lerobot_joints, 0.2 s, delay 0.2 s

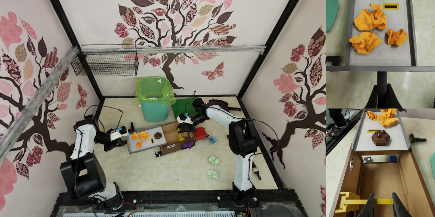R joints 19 120 93 -57 -58 -82, 346 -34 132, -22 82 -52, 97 26 -1, 27. L joints 21 85 66 -75 36 97, 253 294 153, 15 -57 -81, -96 -26 0, 12. Camera -124 62 889, 64 0 -76, -2 -100 -1
{"right_j1.pos": 19.4, "right_j2.pos": 119.6, "right_j3.pos": 93.4, "right_j4.pos": -57.0, "right_j5.pos": -58.1, "right_j6.pos": -81.7, "right_grip.pos": 29, "left_j1.pos": 21.0, "left_j2.pos": 84.9, "left_j3.pos": 66.2, "left_j4.pos": -75.0, "left_j5.pos": 36.2, "left_j6.pos": 96.6, "left_grip.pos": 13}

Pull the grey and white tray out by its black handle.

{"right_j1.pos": 19.7, "right_j2.pos": 119.5, "right_j3.pos": 92.2, "right_j4.pos": -55.0, "right_j5.pos": -59.0, "right_j6.pos": -80.8, "right_grip.pos": 61, "left_j1.pos": 21.0, "left_j2.pos": 84.8, "left_j3.pos": 66.2, "left_j4.pos": -75.0, "left_j5.pos": 36.2, "left_j6.pos": 96.6, "left_grip.pos": 0}
